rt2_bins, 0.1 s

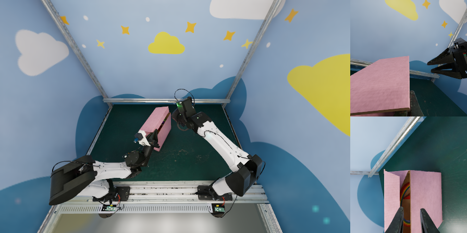R 380 -67 274, 65 37 -66, -30 -68 -67, 21. L 286 50 250, 93 -30 23, -36 -85 37, 3. Camera -52 -56 800, 63 -2 -78, -1 -100 2

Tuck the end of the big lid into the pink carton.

0 128 128 128 128 128 128 195 128 128 128 131 127 128 255
